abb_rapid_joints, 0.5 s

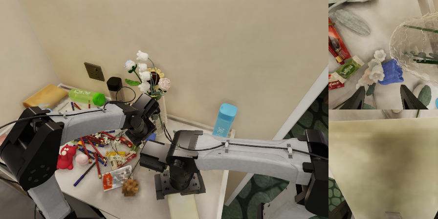R joints 72 93 74 -72 0 63, 88 -41 112, 0 -1 -100, 15 -99 1, 90. L joints -39 101 69 -38 -8 -78, 325 83 73, 36 -10 -93, 60 -74 32, 54. Camera -119 1 704, 68 0 -73, 1 -100 0
T_ROB_R: MoveAbsJ [71.5,93.0,73.8,-71.5,0.0,63.4], vmax, fine, tool0;
T_ROB_R: g_MoveTo 90.0;
T_ROB_L: MoveAbsJ [-38.6,100.6,69.3,-38.0,-8.3,-77.9], vmax, fine, tool0;
T_ROB_L: g_MoveTo 53.6;

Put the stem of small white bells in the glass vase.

T_ROB_R: MoveAbsJ [70.8,93.0,73.5,-71.5,0.0,62.5], vmax, fine, tool0;
T_ROB_R: g_MoveTo 90.6;
T_ROB_L: MoveAbsJ [-37.8,103.1,66.0,-33.6,-8.8,-77.5], vmax, fine, tool0;
T_ROB_L: g_MoveTo 54.4;
